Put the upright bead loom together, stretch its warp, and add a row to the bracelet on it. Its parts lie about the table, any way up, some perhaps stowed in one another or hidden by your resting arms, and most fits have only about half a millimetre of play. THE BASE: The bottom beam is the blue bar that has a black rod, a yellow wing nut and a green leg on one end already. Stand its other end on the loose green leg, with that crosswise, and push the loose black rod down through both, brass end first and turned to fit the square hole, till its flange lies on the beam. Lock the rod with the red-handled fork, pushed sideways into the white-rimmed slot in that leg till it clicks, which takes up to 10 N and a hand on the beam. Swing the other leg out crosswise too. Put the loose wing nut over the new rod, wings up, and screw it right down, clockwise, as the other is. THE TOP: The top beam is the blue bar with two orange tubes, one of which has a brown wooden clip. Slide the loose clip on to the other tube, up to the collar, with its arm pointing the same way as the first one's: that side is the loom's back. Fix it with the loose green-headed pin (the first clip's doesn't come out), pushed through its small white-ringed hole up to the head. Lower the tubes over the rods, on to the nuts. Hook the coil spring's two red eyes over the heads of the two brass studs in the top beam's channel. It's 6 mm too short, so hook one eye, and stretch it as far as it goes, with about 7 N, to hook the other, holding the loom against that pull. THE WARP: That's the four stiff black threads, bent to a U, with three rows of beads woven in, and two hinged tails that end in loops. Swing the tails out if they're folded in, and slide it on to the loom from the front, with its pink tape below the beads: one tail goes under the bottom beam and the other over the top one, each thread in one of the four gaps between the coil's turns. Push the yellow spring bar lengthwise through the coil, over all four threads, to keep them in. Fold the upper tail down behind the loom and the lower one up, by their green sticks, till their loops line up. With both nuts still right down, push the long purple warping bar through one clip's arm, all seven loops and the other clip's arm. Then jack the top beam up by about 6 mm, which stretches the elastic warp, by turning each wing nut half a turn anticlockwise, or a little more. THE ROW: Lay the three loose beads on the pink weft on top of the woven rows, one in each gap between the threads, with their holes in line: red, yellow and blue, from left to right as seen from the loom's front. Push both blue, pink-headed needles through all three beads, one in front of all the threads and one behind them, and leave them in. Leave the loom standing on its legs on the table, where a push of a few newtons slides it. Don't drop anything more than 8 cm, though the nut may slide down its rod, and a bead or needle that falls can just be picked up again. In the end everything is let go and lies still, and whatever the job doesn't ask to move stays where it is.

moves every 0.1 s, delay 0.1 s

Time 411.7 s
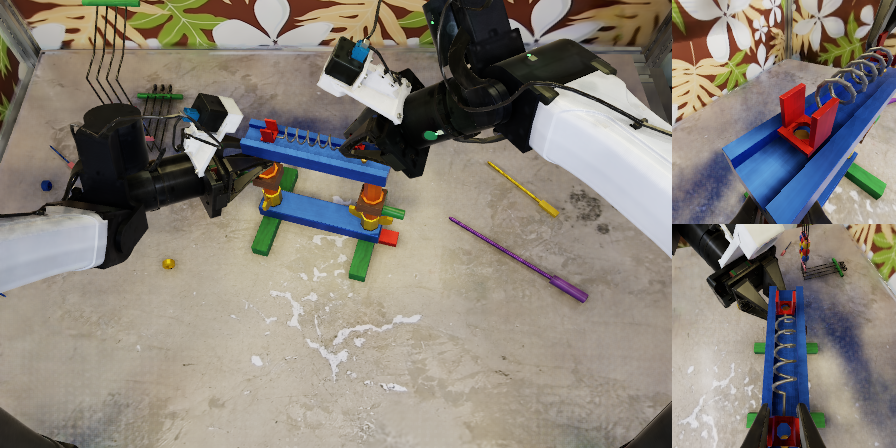C562 R506630340429567519527501596019 L480646349583526549550500414022

hold
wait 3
R500502499
R500504499
R501504500
R502503500
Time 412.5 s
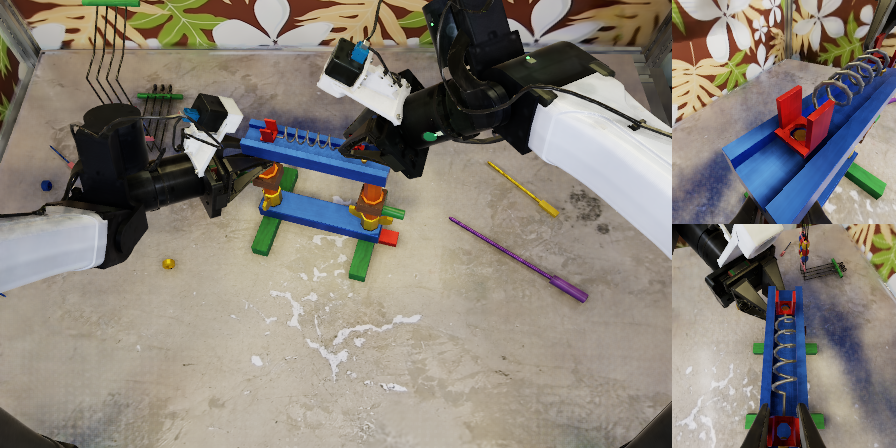C562 R506630341428567520527501596019 L480646349583526548550500414022

R503502500
R505503500
R504504500
R504504500
R503503500
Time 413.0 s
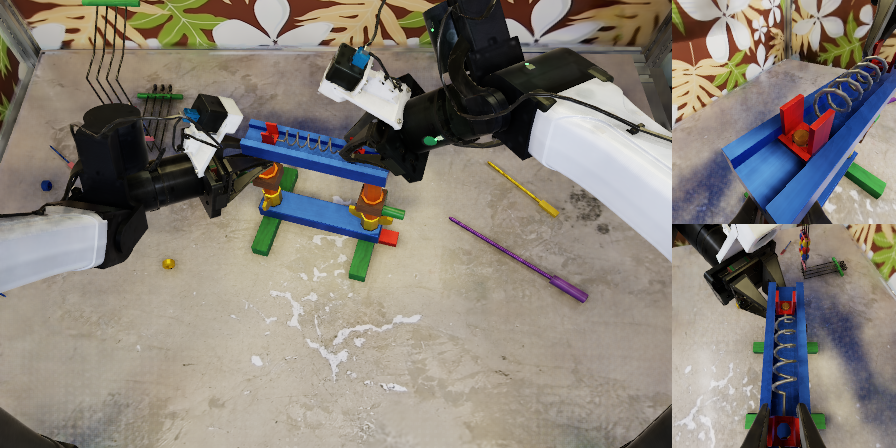C562 R506632340428567520527501596019 L480646349583526548550500413022

R503502501
R503502501
R503502501
R503501501
R503501501
R502501500
R502501500
R501502499
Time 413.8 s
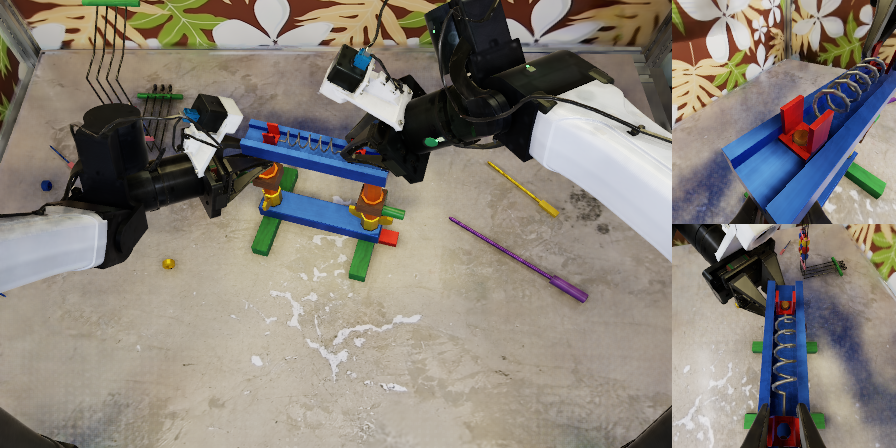C562 R506632340428567520527500596019 L480646349584526548550500413022

R501502499
R501501499
hold
hold
hold
hold
hold
hold
R501502499
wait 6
R503502499 L498501501500499500490
R505502499499501499490 L497502502499498500490
R507503499499502498490 L496503503
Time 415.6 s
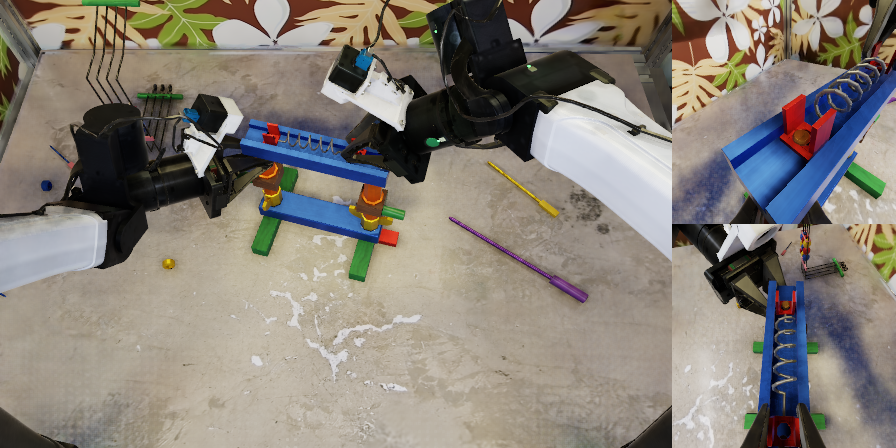C562 R506632340428566519527501596019 L480646349584526548550500413022

R509503499498502497490 L495504504499497501490
R511504499498503496490 L494504505498496501490
R513504498498503496490 L492505505498495501490
R515504499498504495490 L491506506498494501490
R516505499498504495490 L489507507497494501490
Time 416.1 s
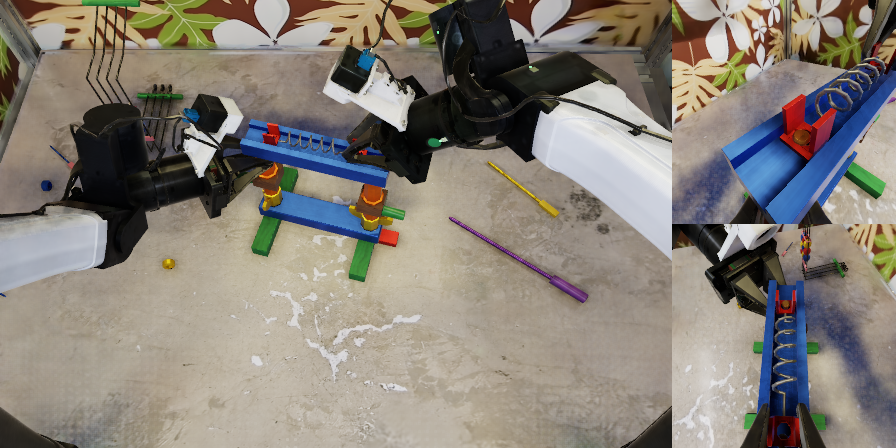C562 R507632340427566519526501596019 L480646349584526548550500413022

R517505499497505494490 L488507508497493502490
R518506499497505494490 L487508509497492502490
R519507499497505494490 L485509510497491502490
R520507499497506493490 L484510511496490502490
R522508499497506493490 L482510512496490503490
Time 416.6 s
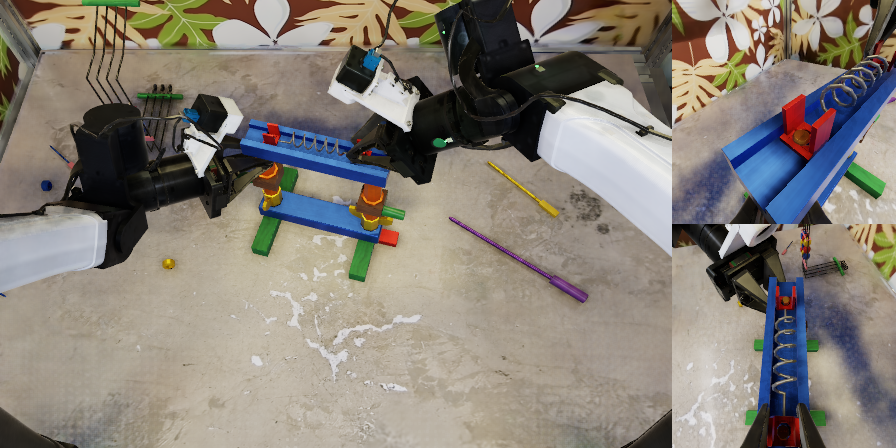C562 R508632340427566519526501596019 L480646349584526548550500413022

R522508499496506492490 L481511513496489503490
R521508499496506492490 L481511513496489503490
R521508499496506492490 L481511513496489503490
R521508499496506493490 L481511513496489503490
R521508499496506493490 L481511513496489503490
R521508499496506493490 L481511513496489503490
R521508499496506492490 L481511513496489503490
R521508499496506492490 L481511513496489503490
R521508499496506492490 L481511513496489503490
R521509498496507492490 L481511514496488503490
R522510497497507492490 L481511513496488503490
R523511497497507492490 L481511513496488503490
R524511496497508491490 L481511513496489503490
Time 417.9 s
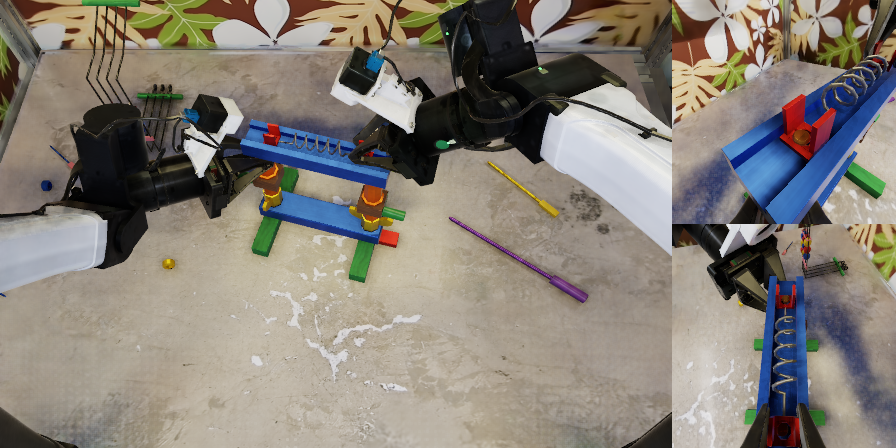C562 R509632340427566519526501596019 L480646349584526548549500413022

R523512497496508492490 L480511514496488503490
R522513498496508492490 L480511515496488503490
R522514499496508493490 L479511515495487503490
R522514499496508494490 L479511515495487503490
R522516499495508494490 L479511515495487503490
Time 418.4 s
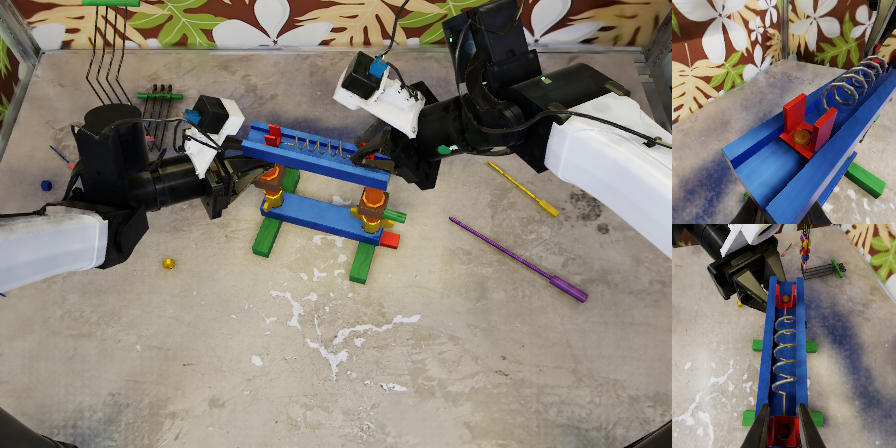C562 R509632339426564521527499596019 L481646349584526547549500413022

R521517500495507494490 L479512515495487503490
R521518500494507495490 L479512515495487503490
R521519500494507495490 L478512515495487503490
R521520500494507495490 L478512515495487503490
R522521500494507495490 L479512515495487502490
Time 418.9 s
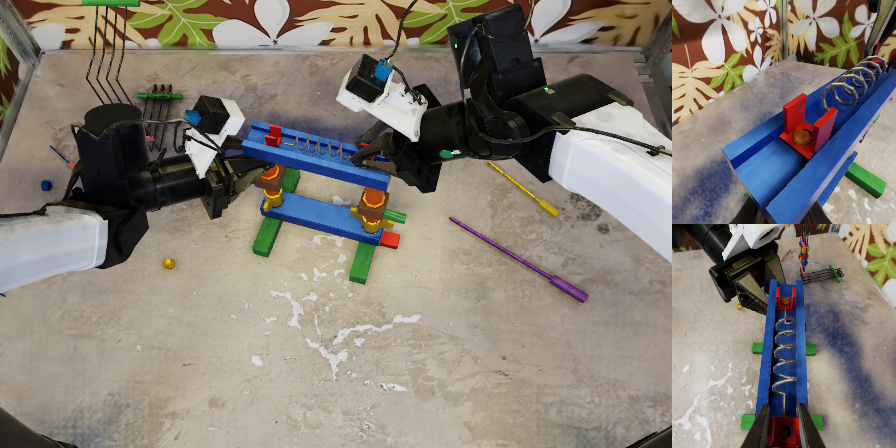C562 R509632339425562522527498596019 L481646349584526547548501412022

R522521500493507494490 L479512515495487502490
R522521500493508493490 L479512515495487503490
R522521500492508492490 L479512515495487503490
R522521500492508492490 L478512515494487503490
R522521500492508492490 L479512515494487502490
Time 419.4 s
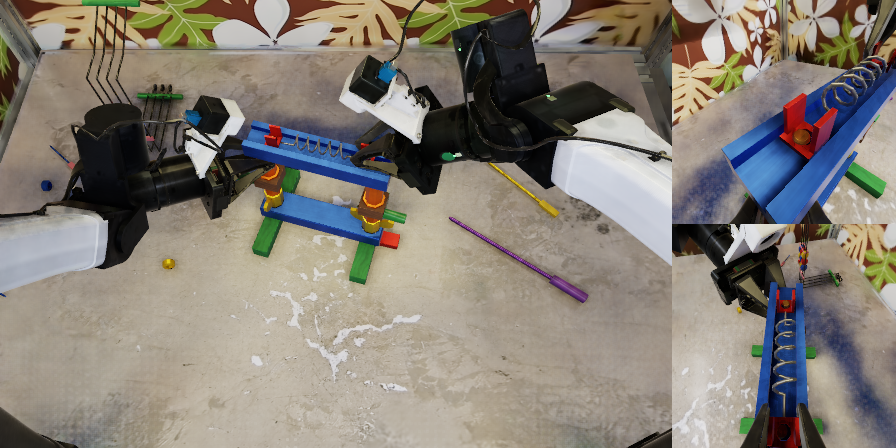C562 R509632339423560523527498596019 L481646349584526547548501412022

R522521500492507492490 L479512515494487502490
R522521500492507492490 L479512515495487503490
R522521500492508492490 L479512515495487503490
R521519499492508492490 L478512515495487502490
R521517498491508492490 L478512515494487502490
R521515498491508492490 L479512515494487503490
R520512497491508492490 L479512515495487503490
R520510496490508492490 L479512515495487503490
R520508496490508492490 L478512515495487503490
R520508496490508492490 L478512515494487503490
R519509497491508492490 L478512516495486503490
R519509498492507492490 L477512517495486503490
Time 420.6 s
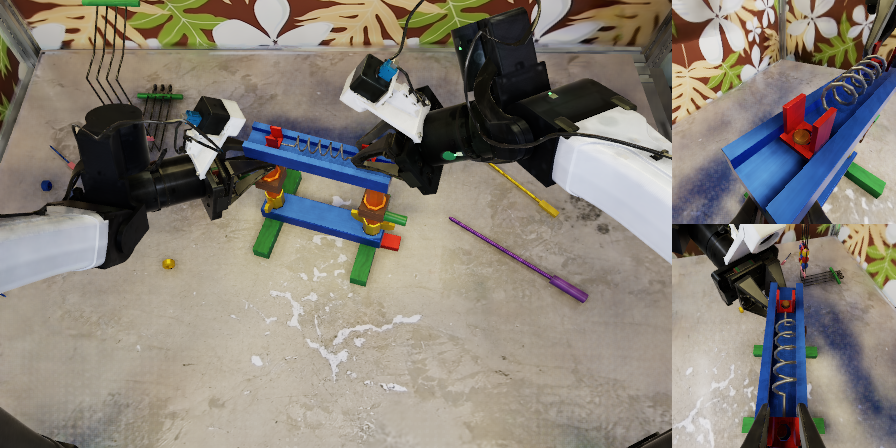C562 R509632338423561522527500596019 L481646348585526546547500412022

R519509498493507492490 L477511517495486503490
R519509498493507493490 L477511517495486503490
R518509499493507493490 L477511518495486503490
R518509499493507493490 L477511518495485503490
R518509499493507493490 L477511518495485503490
R519509498493508493490 L477511518495486503490
R518509497493508493490 L477511517495486503490
R518509496493509492490 L477511517495486503490
R519509495493510492490 L477511518495485503490
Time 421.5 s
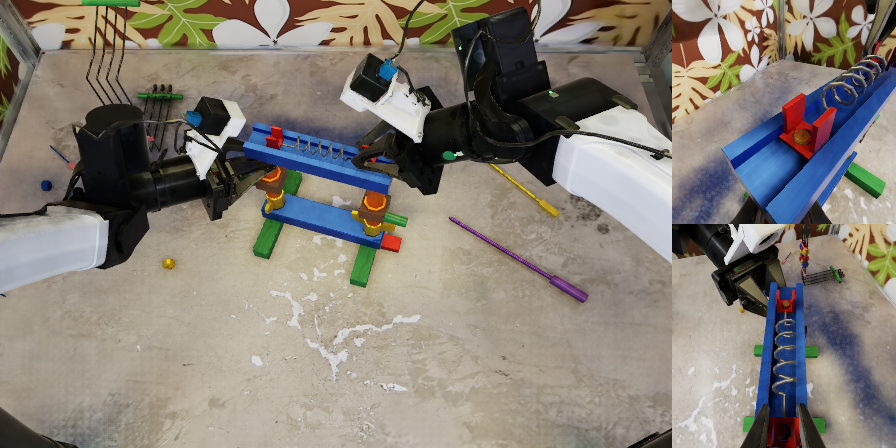C562 R509632338424561521528501596019 L481646348585526546547500412022

R519509495493510492490 L477511518496485503490
R519509495494510492490 L477511518495486503490
R518509496494510492490 L477511518495486503490
R518509496495509492490 L476511518495485503490
R518510498495508492490 L476511519495485503490
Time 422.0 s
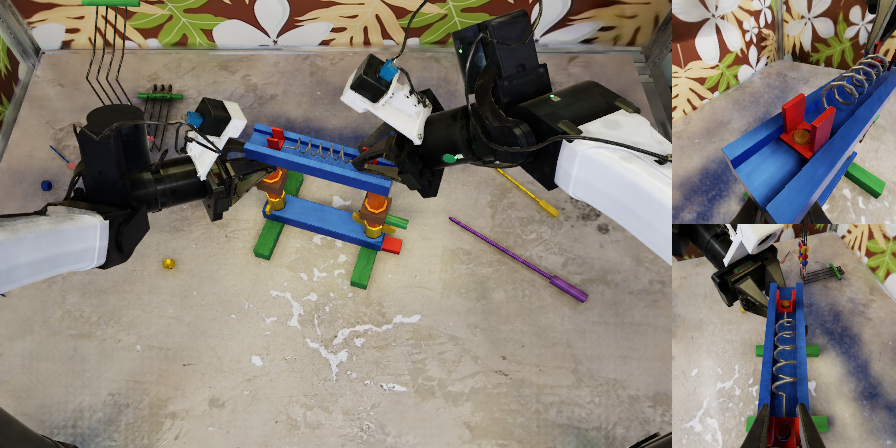C562 R509632337424561522530503595019 L482646347586526545546500411022

R518510498495508492490 L476511519495485503490
R518510498495508492490 L476511519496485503490
R518509498495508492490 L476511519495485503490
R518510498495508492490 L476511519495485503490
R518510498495508492490 L476511519495485503490
R518510498496508493490 L476511519495485503490
R518511498496508494490 L476511519495485503490
R518513498496508494490 L476511519495485503490
R518513499495508495490 L476511519496485503490
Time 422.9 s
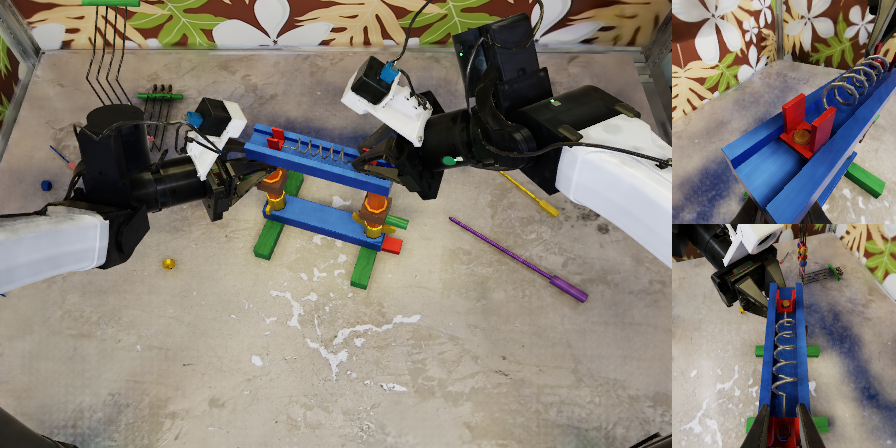C562 R509632337424561523531502595019 L482646347586526545546500411022

R518513499495508495490 L476511519495485503490
R518514499495507495490 L476511519495485503490
R518515499495507496490 L476511519496485503490
R518516499494507496490 L476511519495485503490
R518516500494508496490 L476511519495485503490
